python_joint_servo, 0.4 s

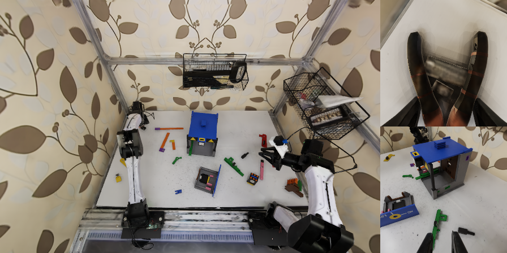R joints -26 59 52 -57 -62 -61, 246 -262 240, 57 70 -43, 77 -64 -1, 20. L joints 9 151 131 -40 -10 -17, 607 445 17, 45 25 -86, 49 -87 0, 64. Camera -127 70 889, 63 1 -78, 1 -100 -1
right.servo_j([-0.455, 1.032, 0.904, -1.000, -1.076, -1.066])
right.gripper.move(0.020)
left.servo_j([0.165, 2.637, 2.286, -0.695, -0.171, -0.291])
left.gripper.move(0.064)

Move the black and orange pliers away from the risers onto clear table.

left.servo_j([0.165, 2.644, 2.279, -0.684, -0.165, -0.297])
left.gripper.move(0.023)
